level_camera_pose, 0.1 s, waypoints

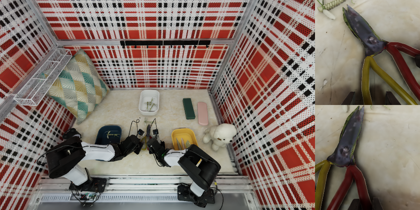R -26 878 351, -21 69 69, 97 10 20, 13. L -116 871 351, 40 71 58, 81 2 -58, 31. Camera 892, 0 79 61, 100 0 0
R494719338479569569597510520013 L471718338540571558581502442031

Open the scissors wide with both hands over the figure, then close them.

R494720338479569569597510520000 L470720338541569560581503442032
